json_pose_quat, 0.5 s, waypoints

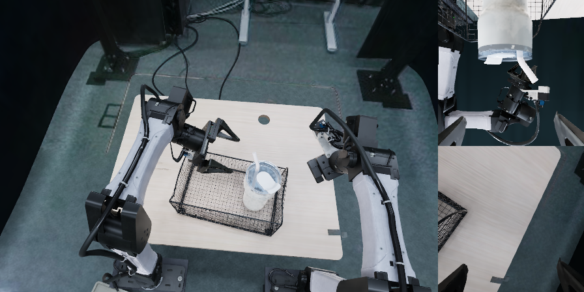R 324 -258 221, 44 -4 -89, 44 -86 26, 91. L 288 20 289, -12 -91 -40, 99 -13 -1, 91. Camera -34 32 910, 48 3 -87, 8 -100 1
{"right": {"position": [0.324, -0.258, 0.221], "rotation": [0.080, 0.940, 0.252, 0.215], "gripper": 0.091}, "left": {"position": [0.288, 0.020, 0.289], "rotation": [0.361, 0.627, 0.553, -0.414], "gripper": 0.091}}

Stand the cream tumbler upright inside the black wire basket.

{"done": true}
